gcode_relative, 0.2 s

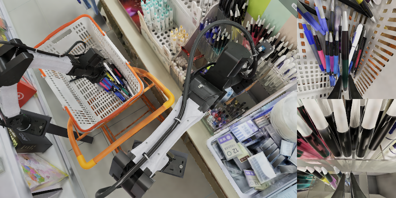R 328 -518 284, 62 -56 -55, -68 -73 -3, 7. L 333 72 -90, 28 -15 -95, 84 -43 32, 10. Camera 1 -371 900, 25 18 -95, 26 -96 -11

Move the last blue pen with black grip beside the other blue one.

T1 G91 G1 X0.1 Y0.2 Z-1.4 A0.0 B0.0 C0.0 S22.4
T2 G91 G1 X0.0 Y0.0 Z0.0 A0.0 B0.0 C0.0 S3.1
